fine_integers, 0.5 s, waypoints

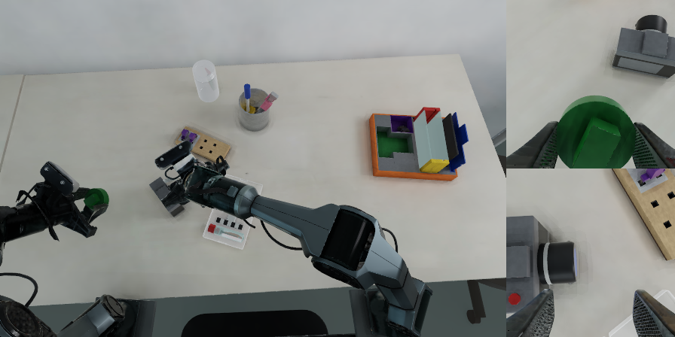R 300 130 108, 39 25 -88, 54 -84 0, 57. L 251 347 145, 46 -39 -80, -67 -74 -3, 53. Camera 10 -5 860, 39 -1 -92, -5 -100 -1
29986,13047,10848,-28086,-8172,-6936,5738,25098,34740,14456,26066,-10204,8884,5340

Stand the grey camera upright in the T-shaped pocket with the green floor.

25017,17855,8715,-27520,-8772,-7115,5832,25075,34760,14463,26067,-10204,8883,1332
